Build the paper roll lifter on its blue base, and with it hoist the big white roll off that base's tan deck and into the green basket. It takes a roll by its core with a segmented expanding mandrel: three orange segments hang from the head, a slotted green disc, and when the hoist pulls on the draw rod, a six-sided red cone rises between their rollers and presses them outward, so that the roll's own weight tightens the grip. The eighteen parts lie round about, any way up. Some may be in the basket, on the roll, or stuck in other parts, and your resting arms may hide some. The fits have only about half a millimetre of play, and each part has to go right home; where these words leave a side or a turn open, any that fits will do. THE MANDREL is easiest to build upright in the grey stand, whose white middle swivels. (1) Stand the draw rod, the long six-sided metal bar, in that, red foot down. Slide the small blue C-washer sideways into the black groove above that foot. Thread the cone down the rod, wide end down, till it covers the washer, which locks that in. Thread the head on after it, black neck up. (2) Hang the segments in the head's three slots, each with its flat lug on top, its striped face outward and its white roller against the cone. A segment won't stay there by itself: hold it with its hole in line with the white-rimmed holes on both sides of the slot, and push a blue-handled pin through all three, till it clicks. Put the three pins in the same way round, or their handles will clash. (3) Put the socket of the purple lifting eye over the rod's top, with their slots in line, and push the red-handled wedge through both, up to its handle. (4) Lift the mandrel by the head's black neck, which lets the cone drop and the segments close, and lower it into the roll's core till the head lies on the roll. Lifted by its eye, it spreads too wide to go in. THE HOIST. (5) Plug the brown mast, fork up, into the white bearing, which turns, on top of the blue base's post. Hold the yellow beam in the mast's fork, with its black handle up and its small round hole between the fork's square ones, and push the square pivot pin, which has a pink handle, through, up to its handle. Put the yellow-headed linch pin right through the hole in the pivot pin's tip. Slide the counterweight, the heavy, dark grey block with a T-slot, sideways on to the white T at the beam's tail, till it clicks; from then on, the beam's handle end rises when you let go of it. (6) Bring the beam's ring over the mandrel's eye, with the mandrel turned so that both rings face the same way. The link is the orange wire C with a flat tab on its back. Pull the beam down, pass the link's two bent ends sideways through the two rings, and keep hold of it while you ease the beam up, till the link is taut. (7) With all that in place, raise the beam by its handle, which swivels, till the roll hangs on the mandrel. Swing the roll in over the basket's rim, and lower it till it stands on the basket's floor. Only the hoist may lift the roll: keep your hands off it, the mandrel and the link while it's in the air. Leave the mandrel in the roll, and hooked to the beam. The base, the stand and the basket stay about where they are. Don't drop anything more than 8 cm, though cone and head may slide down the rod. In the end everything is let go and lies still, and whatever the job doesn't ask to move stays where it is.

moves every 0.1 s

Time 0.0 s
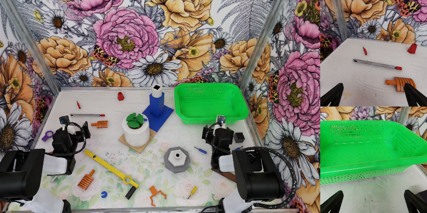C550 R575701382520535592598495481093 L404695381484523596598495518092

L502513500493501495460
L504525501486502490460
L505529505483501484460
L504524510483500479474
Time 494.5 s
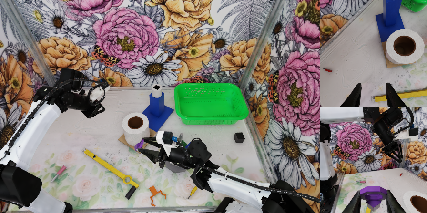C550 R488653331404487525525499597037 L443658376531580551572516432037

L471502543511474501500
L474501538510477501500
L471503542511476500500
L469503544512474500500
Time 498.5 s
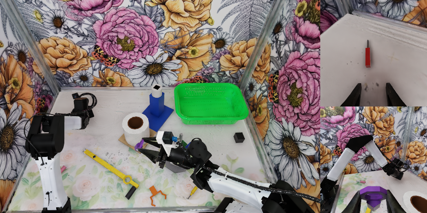C550 R488653331404487524525499597037 L394717419461556573589502546037

L489485505508492503500
L489485505508493503500
L489485505508493503500
L489485505508493503500
L490487504507493502500
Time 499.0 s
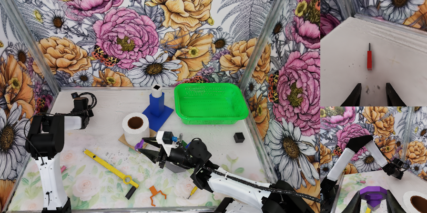C550 R488653331404487524525499597037 L393715420459553574588502548037

L492490503506494502500
L495493502504496501500
L497497501
hold
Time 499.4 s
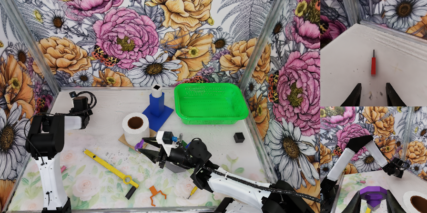C550 R488653331404487524525499597037 L391713421454549574585501552037

hold
L501502499
L501502499
L501501499
L501502499
L501502499
hold
L501501499
L501501499
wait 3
L501502499
L501501500
L500510505498503500500
L499517509496505499500
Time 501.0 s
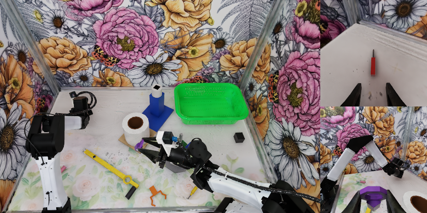C550 R488653331404487524525499597037 L391714421455550574586500551037

L499517509496504500500
L494512512498502501500
L492506513
L491503515
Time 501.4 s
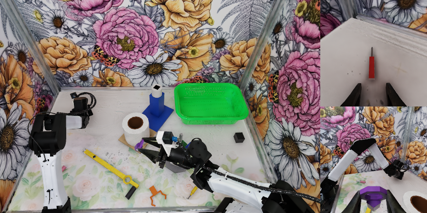C550 R488653331404487524525499597037 L390718424457552574587500550037

L492502511
L493502509500500501500
L495502509
L495502510
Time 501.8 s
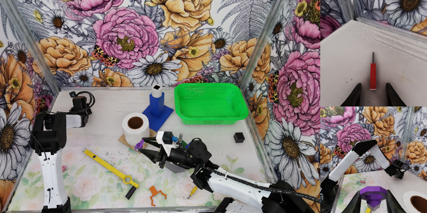C550 R488653331404487524525499597037 L388719427456551574586500551037

L494502509500500501500
L494502508
L495501507500499501500
L497501506
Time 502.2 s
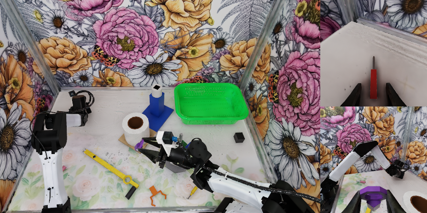C550 R488653331404487524525499597037 L386719429456550575586499551037

L498500504
L498501502
L498501501
L498501501
L498501501
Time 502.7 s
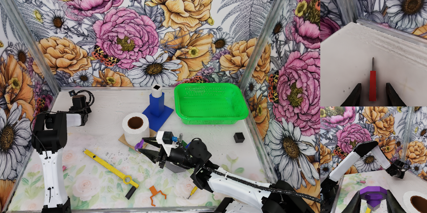C550 R488653331404487524525499597037 L386719430456550575586499551037

L498501501
hold
hold
hold
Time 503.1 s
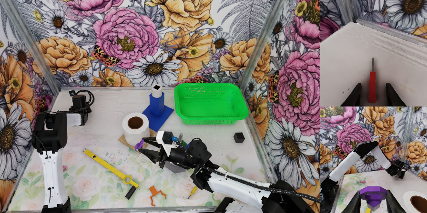C550 R488653331404487524525499597037 L386720430456550575586499551037

hold
L499500500500500501462
L499500500500500501462
L500500500500500501484
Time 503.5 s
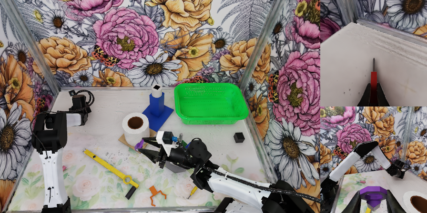C550 R488653331404487524525499597037 L386720430456550574586500551008

L500500500500500500492
L500500500500500500492
L500500500500500500492
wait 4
R500502500499500499490 L500494498499500500492
R500505501497500499490 L501489497497500500492
R500505501497500499490 L501483497
R499505500497500499490 L502478497
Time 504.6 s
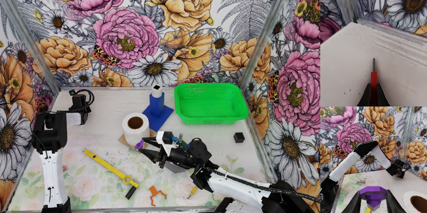C550 R488653331404487524525499597037 L385719430455551573586501551008

R499505500497499499490 L509472497499503500492
R500504500497500499490 L515467498499505500492
R500504501497500499490 L521467495499507499492
R499504500 L524469492498508499492
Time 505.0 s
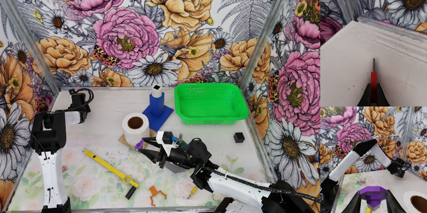C550 R488653331404487524525499597037 L386717428456555571586504550008

R500504501 L532465493499511498492
R500504501 L538464492498514498492
R500504501 L544463490498516497492
R500503500 L547461488498518497492
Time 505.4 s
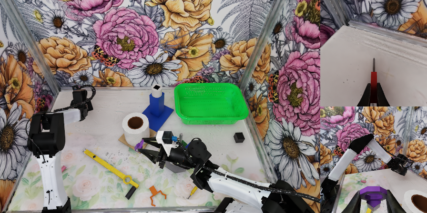C550 R488654331404488524525501597037 L394710427464557574591504541008

R500502500 L539467489499515497492
L540468487499515498492
L541469485498515498492
L545468482498516498492
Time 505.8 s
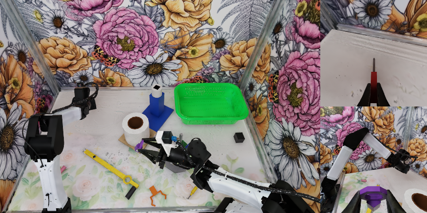C550 R488654331404489525525502597037 L403705425473559576595504531008

L548462480499518498492
L548461478500518497492
L547462476500518497492
L536471480500514498492
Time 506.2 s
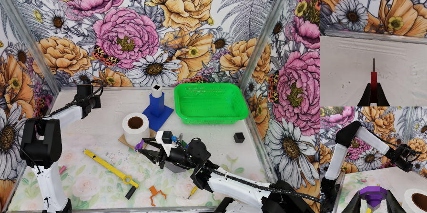C550 R488654331404489525525502597037 L416695421486560578599503515008

L536474478500515498492
L538475475499515498492
L543471471499517498492
L537471477501515498492
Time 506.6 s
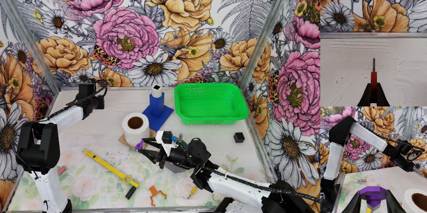C550 R488654331404489525525502597037 L425690417495562578600503503008

L536470475501515497492
L536474472501516497492
L540475466500518498492
L535477471500515498492
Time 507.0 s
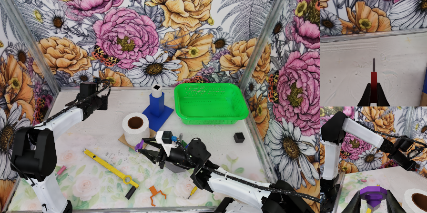C550 R488654331404489525525502597037 L432685412504562578600503493008

L536476471501516497492
L537476469501517497492
L541476464501519497492
L535479469501516497492
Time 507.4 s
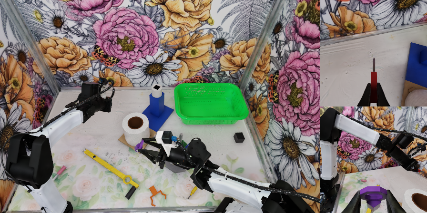C550 R488654331404489525525502597037 L443680405516562577597502478008

L535479468501516497492
L534481465501517497492
L539481460501520497492
L532483466501516497492
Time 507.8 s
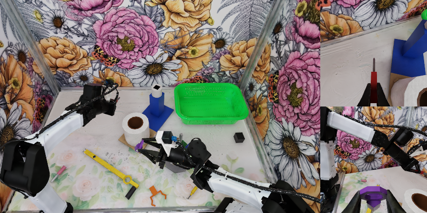C550 R488654331404489525525502597037 L452676398527562574594501465008

L532482466502517497492
L533484464501518497492
L537485459501520497492
R501506504498502498490 L541483455501522496492
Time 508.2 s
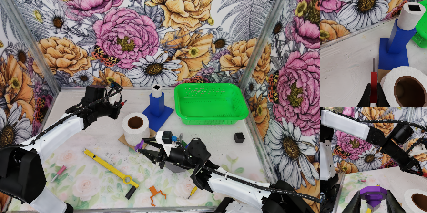C550 R488654331404489525525502597037 L461673391538561569587501452008

R502511508495505496490 L541483454502523496492
R502515510494506495490 L537485456502522496492
R505517514491510493490 L537487455502523496492
R508518516489513492490 L537489453502523496492
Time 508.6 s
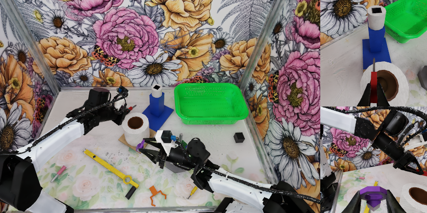C550 R489657333405494530530505595037 L471671381551560562577500436008

R509516516489514492490 L534490455501521496492
R512511517489517492490 L535488455503522495492
R514507517488519492490 L535487455504523495492
R512505513490516494490 L528488462504519495492
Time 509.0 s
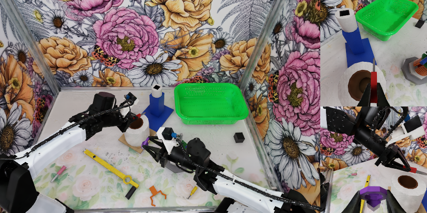C550 R493659337410503545545510589037 L481670371562559552564500423008

R517503512490518494490 L527488462503519495492
R521505512489520492490 L526489462503518495492
R527501511489522491490 L526489460503519495492
R532498511490524491490 L524490459503518495492
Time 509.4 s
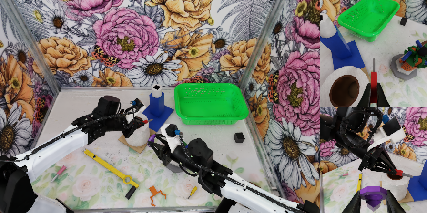C550 R499656339420510559560513579037 L488670364569558543552500415008

R536501511490525491490 L520489464503516494492
R538505510490526490490 L517489467502515494492
R540505510491526489490 L515488470502514494492
R542501509493526489490 L515487471503513494492
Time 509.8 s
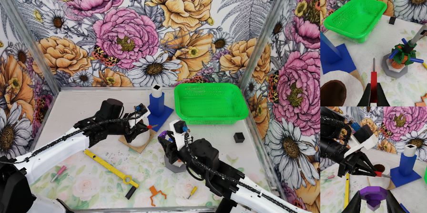C550 R509653341437519575577513562037 L492671358574557536544500410008

R542497510494527489490 L514488471503512494492
R540495510495527490490 L513488471502512494492
R535492511496526490490 L512487473503512494492
R532490513497525490490 L512487473503512494492
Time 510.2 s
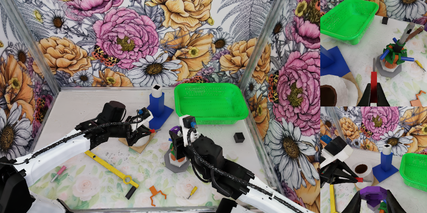C550 R520647343457524587590508542037 L495671353577557531537500407008

R528487512499523491490 L512487472502512494492
R524488511499521492490 L512487472502512494492
R516486509502516497490 L512487472502512494492
R510480508504513501490 L511487472502512494492
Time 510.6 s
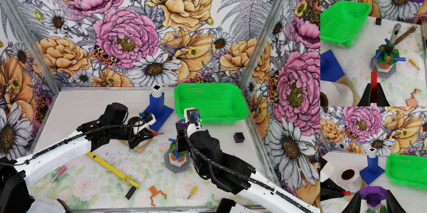C550 R525642346474525593597503526037 L498671349579556525531500405008

R505496506503509501490 L511489474502511494492
R502507504502506500490 L510490476501510495492
R500517503500504499490 L509491478501509495492
R499519503 L507491480501508495492
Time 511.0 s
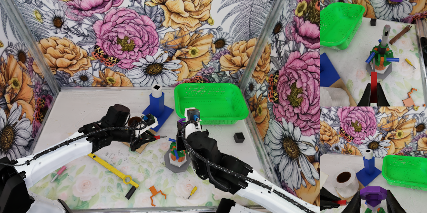C550 R526643347479524595598502521037 L500671346580555522526500404008

R499517502 L508488483501507495492
R499514501500502499490 L510486485502506495492
R500514501 L511484486502506494492
R500512501499501499490 L511483488502505494492
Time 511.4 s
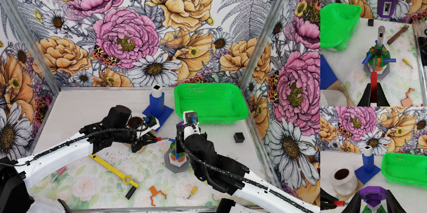C550 R526647347480525595598500521037 L502670345581555520524500403008

R500508501 L512482491502505494492
R500506501 L514482492502505494492
R500505501 L516483493501505494492
R500505501 L514486493501505495492
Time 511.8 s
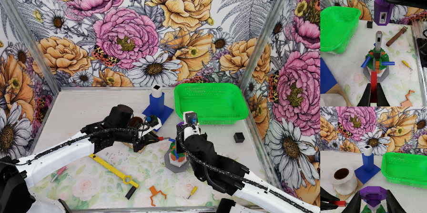C550 R526647347480525595598500521037 L503669344582554519523501403008

R500506501 L510487492501504495492
R500506501 L508486492501504495492
R500505501 L507486492501503495492
R500503501 L507486492501503495492
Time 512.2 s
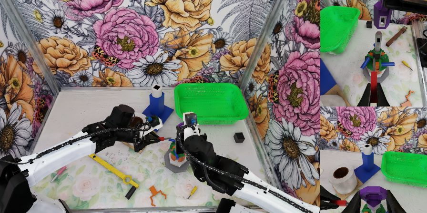C550 R526648347480526594598500521037 L505670344582555519522500402008

L507486492501503495492
L506486493501503495492
L503487495501502496492
L502489497500502497492
